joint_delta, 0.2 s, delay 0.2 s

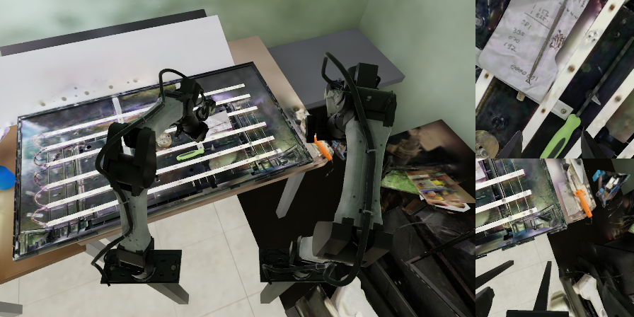R joints -12 78 99 -86 -5 -12, 273 -274 296, 43 0 -90, 2 -100 1, 92. L joints -16 117 93 -50 5 23, 439 95 75, 26 -15 -95, -63 -78 -5, 50. Camera -171 -22 881, 53 -3 -85, -1 -100 2

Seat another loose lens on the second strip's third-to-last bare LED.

L581469474526523576511
